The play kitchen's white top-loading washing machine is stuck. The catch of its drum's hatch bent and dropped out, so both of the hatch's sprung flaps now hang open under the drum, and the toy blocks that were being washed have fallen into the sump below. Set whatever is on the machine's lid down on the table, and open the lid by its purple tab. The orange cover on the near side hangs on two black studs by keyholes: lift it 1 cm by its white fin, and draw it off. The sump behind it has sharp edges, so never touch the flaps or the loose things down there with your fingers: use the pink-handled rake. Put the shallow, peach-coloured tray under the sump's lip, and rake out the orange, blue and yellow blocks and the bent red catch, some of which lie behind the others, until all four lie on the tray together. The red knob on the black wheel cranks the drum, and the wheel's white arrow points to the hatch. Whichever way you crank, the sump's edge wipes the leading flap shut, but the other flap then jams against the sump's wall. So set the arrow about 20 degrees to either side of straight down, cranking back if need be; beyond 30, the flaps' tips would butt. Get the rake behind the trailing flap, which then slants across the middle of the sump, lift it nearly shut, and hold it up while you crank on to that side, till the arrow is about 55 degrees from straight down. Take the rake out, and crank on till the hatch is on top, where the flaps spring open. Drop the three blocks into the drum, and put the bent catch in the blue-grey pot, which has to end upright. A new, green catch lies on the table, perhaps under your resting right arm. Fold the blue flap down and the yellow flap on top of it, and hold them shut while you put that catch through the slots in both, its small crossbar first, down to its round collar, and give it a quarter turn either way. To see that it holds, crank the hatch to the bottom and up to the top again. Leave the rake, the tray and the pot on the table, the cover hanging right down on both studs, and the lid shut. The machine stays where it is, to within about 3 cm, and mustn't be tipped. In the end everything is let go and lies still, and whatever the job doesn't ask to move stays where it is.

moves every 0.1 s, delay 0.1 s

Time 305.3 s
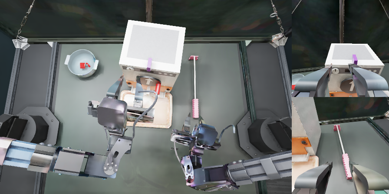C577 R543655270519547586402500522031 L490608292513520597401499514031

hold
hold
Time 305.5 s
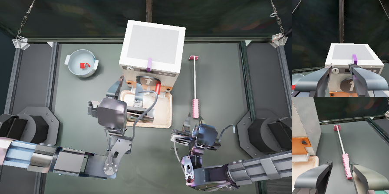C577 R543655270519547586402500522031 L490608292514520597401499514031

done
